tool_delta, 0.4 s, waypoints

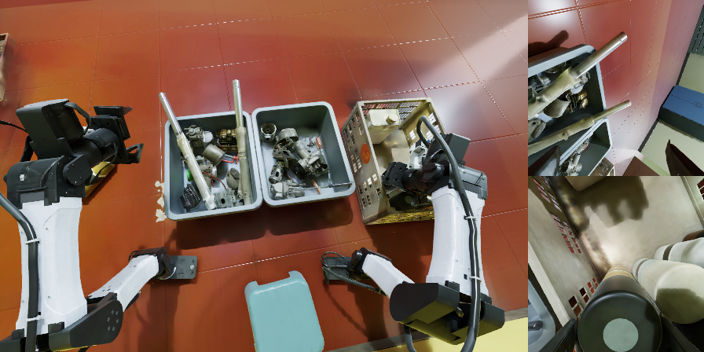R 409 630 241, 12 93 35, 93 2 -37, 66. L -313 483 315, 12 61 78, -3 -79 62, 87. Camera 818, 2 93 37, 100 -2 0

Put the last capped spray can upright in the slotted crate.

R493503490499493502499 L500500500500500500501
